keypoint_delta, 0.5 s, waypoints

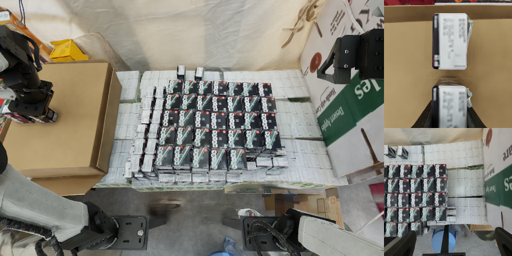R 283 250 230, 1 89 46, 100 0 -3, 94. L -455 453 276, -44 90 -1, -3 0 100, 33. Camera 642, -1 90 43, 100 1 0

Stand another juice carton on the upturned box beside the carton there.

R500500500500500500500500500 L497500500489496491490495501
